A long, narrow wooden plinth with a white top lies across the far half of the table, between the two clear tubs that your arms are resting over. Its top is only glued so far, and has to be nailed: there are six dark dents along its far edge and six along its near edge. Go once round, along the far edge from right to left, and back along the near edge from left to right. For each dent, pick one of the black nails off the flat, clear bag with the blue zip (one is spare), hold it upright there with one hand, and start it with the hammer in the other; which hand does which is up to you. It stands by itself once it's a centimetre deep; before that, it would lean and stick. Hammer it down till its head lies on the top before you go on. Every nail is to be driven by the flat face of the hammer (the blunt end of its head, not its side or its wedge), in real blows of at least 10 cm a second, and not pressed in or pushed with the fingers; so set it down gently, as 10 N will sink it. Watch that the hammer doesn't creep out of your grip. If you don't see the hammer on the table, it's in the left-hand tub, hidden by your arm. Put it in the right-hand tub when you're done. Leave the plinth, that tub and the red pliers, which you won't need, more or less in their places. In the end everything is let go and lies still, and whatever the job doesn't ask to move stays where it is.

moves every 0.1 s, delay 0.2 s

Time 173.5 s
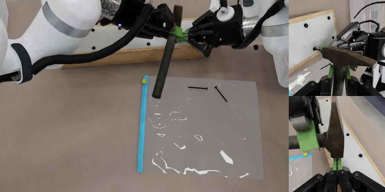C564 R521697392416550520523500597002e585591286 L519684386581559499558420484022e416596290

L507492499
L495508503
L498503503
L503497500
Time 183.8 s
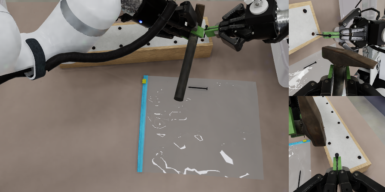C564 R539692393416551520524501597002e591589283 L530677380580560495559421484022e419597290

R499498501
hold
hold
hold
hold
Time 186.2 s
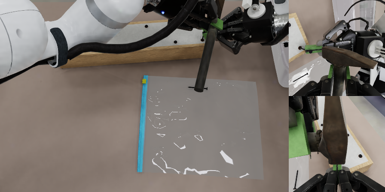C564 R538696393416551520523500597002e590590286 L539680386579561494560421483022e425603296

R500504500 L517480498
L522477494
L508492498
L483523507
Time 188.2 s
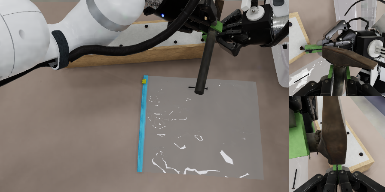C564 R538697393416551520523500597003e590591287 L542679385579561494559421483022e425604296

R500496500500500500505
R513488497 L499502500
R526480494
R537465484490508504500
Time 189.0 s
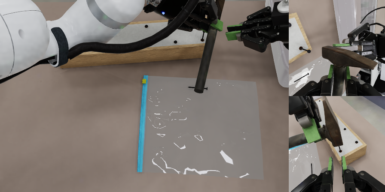C564 R554680384416547525542530586017e599584269 L540682386578562494560422483022e425604297

R498465476476518510528 L513483497
R492465477476517511525 L508494496
R489466476475517512516 L488528502
R486465476475517513508 L489525505
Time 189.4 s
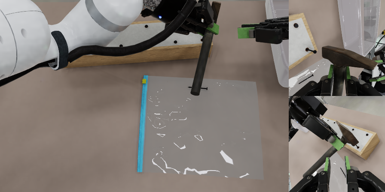C564 R552665375415543531553565555041e605582249 L540683385578562494560422483022e426605297

R485464477476517513500 L512485499
R485464477479514512500 L511490495
R486467478482511511500 L489527501
R490476484488508508500 L492527504
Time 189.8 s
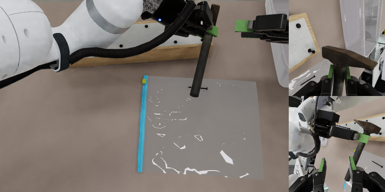C564 R546653367415539535548585522045e608584235 L543681384579561494559421482022e426606298

R493483489493505505500 L522485496
R497493495497502502500 L529470490
R500497498 L509493496
L474530510
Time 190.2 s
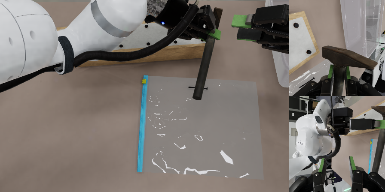C564 R543645362414536537541591507045e610586226 L547682383579561494559421482022e427607299

L463540512
L477509504
L495473498
L503466496
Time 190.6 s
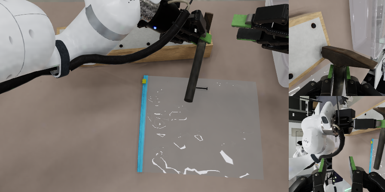C564 R543645362414536537541591507045e610586225 L535693388579561494560422483023e426606299

L499481498
L495503502
L498503501
hold
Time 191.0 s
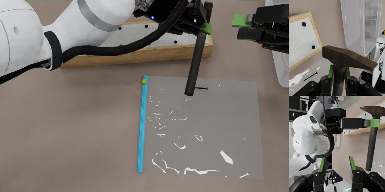C564 R543645362414536537541591507045e610586225 L536684387578562494560422483022e424603297

hold
hold
hold
R493503503 L489492499499500499490
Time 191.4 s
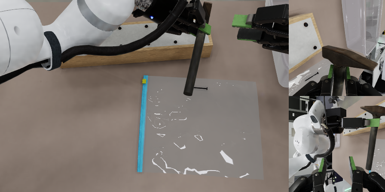C564 R543645362414536537541591507045e609586226 L536683387579562494560422483022e423603296

R486506506 L478484498499500498490
R474511512 L463467497495497487490
R469513517 L457458496492494477490
R471512516 L467458497494494475490
R476510514 L482460497497494478490
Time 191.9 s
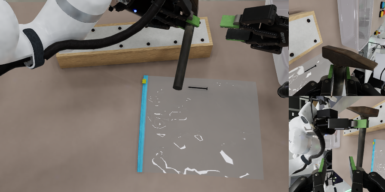C564 R533649365414536536542591507045e607584232 L521669387590543494543410493022e415597292

R485505509 L499469497499495486490
R489504506 L499481498500497492490
R496502504 L497493500
R498501502 L499497502
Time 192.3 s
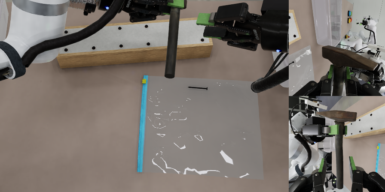C564 R527652368414536537541591507045e605583238 L519658385596527498527404497022e410593288

hold
hold
hold
hold
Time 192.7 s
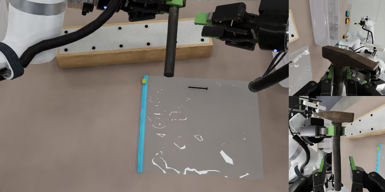C564 R527652368414536537541591507045e605583239 L518658386597526498526403497022e409593288

hold
hold
hold
hold
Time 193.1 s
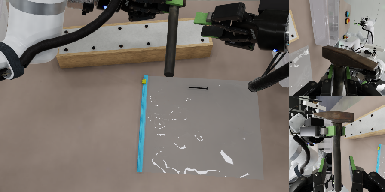C564 R527652369414536537541591507045e604582240 L519658386597526499526403497022e409593288

hold
R494503503
R488506505
R478510509499500500500
R473511511
R474510511499500500500
R479509510
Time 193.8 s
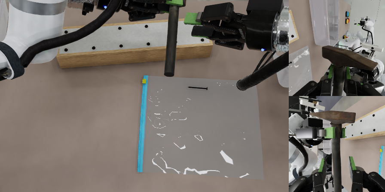C564 R519655372414536536541591507045e602582246 L519658386597526499526403497022e409593288

R487505506
R492503504
R497501501499501500460
R499499501499501500460
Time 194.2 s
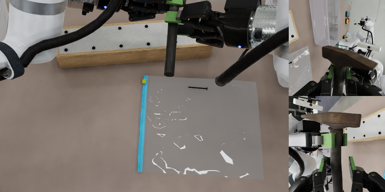C564 R513658375414536536541591506044e598582252 L519658386597526499526403497022e409593288

R499499500500500500460
R500499499500500500467
R500500499500500500476
R501500499500500500478
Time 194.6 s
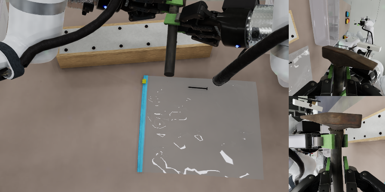C564 R512658375414537537541591505022e598582252 L519658386597526499526403497022e409593288

R501500499500500500478
R501500499500500500478
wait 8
L499500500500500500523
L499500500500500500523
L499500500500500500523
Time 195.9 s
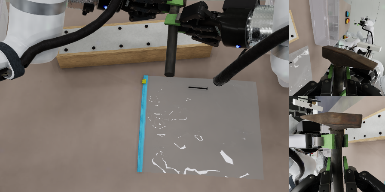C564 R513658375415537537541591505022e598582252 L519658386597525499525403497026e409593288

R499498501 L501502498500500501516
R498496502 L502503497500500501508
R498497502 L501503498
hold
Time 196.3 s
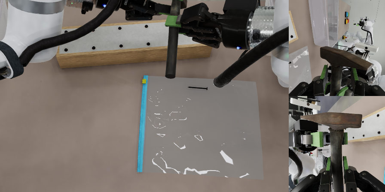C564 R513658375414537537541591505022e598582252 L519657386597526499526403497045e409593288

hold
hold
hold
hold
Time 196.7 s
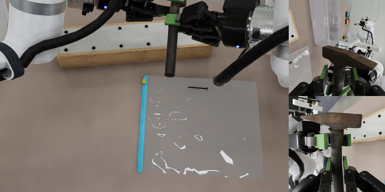C564 R513658375414537537541591505022e598582252 L518658386597526499526403497045e409592287

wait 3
L488497500
L475493500
R515500505500500499490 L456487499
R529501510500500497490 L448485498
R551500516498499490490 L446483498
R560499517497499483490 L448482498
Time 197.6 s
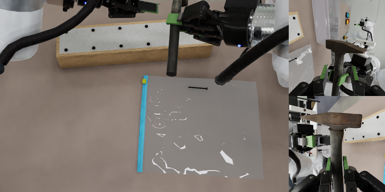C564 R518659377416539537543590505022e599582252 L503653387597526500526403496045e405589283

R564499519496500477490 L456483498
R562501519496500476490 L462485498
R563505519495500474490 L476490499
R564504521495500473490 L484494499
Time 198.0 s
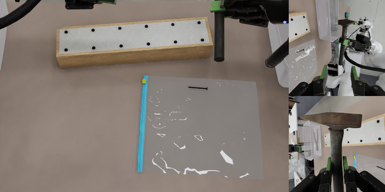C564 R547659386433566535571571501022e600582252 L483646386597526500526403496045e399586277

R564504521495501472490 L494498499
R563505520495501472490 L498499499
R563506520496501474490
R564507521496500476490
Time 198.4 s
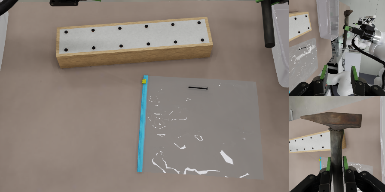C564 R571661393461587531591542497022e599582257 L480645386597526499526403496045e398586276

R562512521497499478490
R561518520497499480490
R551533517499499486490
R544545515499499490490
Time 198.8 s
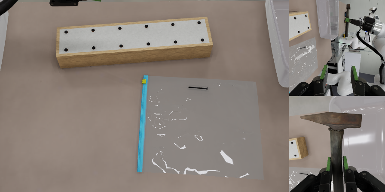C564 R597666402490596526599511497022e599583267 L480645386597526499526403497045e398586275

R525559509500499495490
R513564505
R502565501
R501565500
